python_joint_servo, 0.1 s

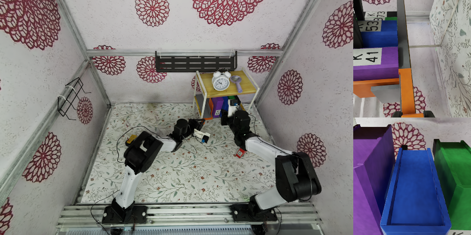R joints 12 89 50 24 5 2, 468 -221 226, 96 10 -24, 11 -99 1, 30. L joints -38 125 71 47 14 91, 445 -97 156, 61 -79 -11, -6 9 -99, 18. Camera -122 64 880, 64 -1 -77, -2 -100 0
right.servo_j([0.210, 1.546, 0.867, 0.420, 0.093, 0.036])
right.gripper.move(0.030)
left.servo_j([-0.662, 2.182, 1.233, 0.826, 0.242, 1.596])
left.gripper.move(0.018)

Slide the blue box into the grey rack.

right.servo_j([0.210, 1.553, 0.860, 0.428, 0.092, 0.036])
right.gripper.move(0.021)
left.gripper.move(0.003)
